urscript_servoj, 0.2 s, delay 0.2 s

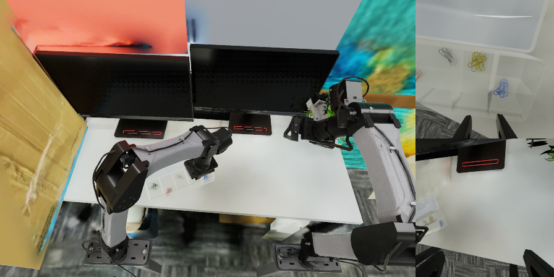R joints 0 80 88 -73 -14 7, 310 -265 267, 40 25 -88, -1 -96 -28, 92. L joints -48 112 87 -65 -6 -79, 261 54 82, 8 9 -99, 51 -86 -4, 30. Camera -100 22 838, 57 1 -82, 3 -100 1
servoj([-0.0027, 1.3942, 1.5367, -1.2754, -0.2435, 0.1182]) # right
rq_move(0) # right
servoj([-0.8384, 1.9578, 1.5219, -1.1405, -0.1061, -1.3753]) # left
rq_move(173) # left

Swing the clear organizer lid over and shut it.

servoj([0.1062, 1.4404, 1.4124, -1.0576, -0.3493, 0.3130]) # right
servoj([-0.8526, 1.8166, 1.3347, -1.0352, -0.1997, -1.3479]) # left
rq_move(171) # left
